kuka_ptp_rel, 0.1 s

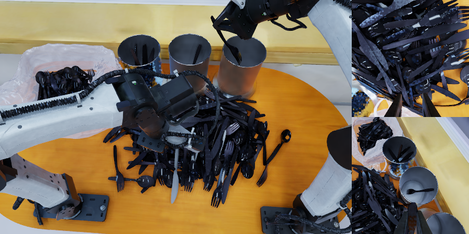R joints 23 104 120 -65 -27 -36, 379 -60 314, 35 65 -67, 92 -39 10, 11. L joints -59 86 71 -63 -5 50, 169 57 121, 17 -13 -98, -93 30 -21, 25. Camera -97 -1 711, 48 5 -87, 7 -100 -2

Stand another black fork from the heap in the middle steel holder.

R: PTP_REL {A1 0.61, A2 1.61, A3 0.66, A4 3.04, A5 0.36, A6 3.28}
R: GRIP(0.0)
L: PTP_REL {A1 -1.71, A2 1.78, A3 1.01, A4 -1.02, A5 -0.16, A6 0.25}
L: GRIP(25.1)
